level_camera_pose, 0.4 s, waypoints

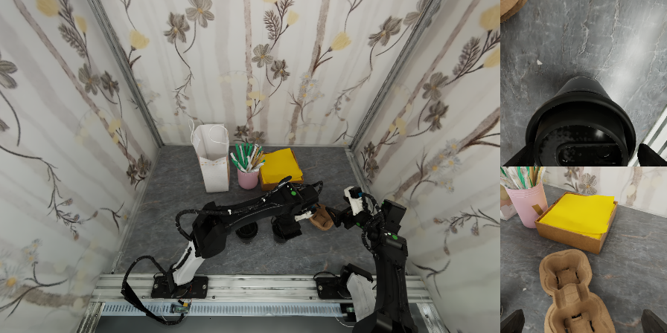R 342 693 380, -45 43 78, 87 1 49, 93. L 143 758 314, 9 100 3, 34 -1 -94, 83. Camera 883, 1 78 63, 100 -1 0
R586673345455543578587501549093 L536689329509600503534499406083

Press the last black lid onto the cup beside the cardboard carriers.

L536685329509600503534500406084
